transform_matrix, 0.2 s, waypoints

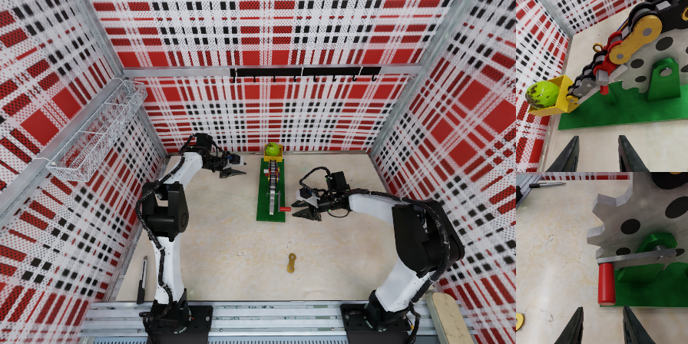R 336 -88 108, 6 88 -47, 100 -6 0, 35. L 496 117 174, 15 -88 -44, -90 6 -42, 35. Camera -50 52 806, 64 0 -77, -1 -100 -1
right matrix: 0.026 0.998 0.056 0.336 0.469 -0.062 0.881 -0.088 0.883 0.004 -0.470 0.108; gripper: 0.035
left matrix: -0.400 -0.904 0.152 0.496 -0.465 0.057 -0.883 0.117 0.790 -0.424 -0.443 0.174; gripper: 0.035

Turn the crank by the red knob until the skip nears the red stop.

right matrix: 0.044 0.997 0.065 0.340 0.476 -0.078 0.876 -0.077 0.878 -0.008 -0.478 0.105; gripper: 0.036
left matrix: -0.399 -0.904 0.152 0.496 -0.466 0.057 -0.883 0.117 0.790 -0.423 -0.444 0.174; gripper: 0.036
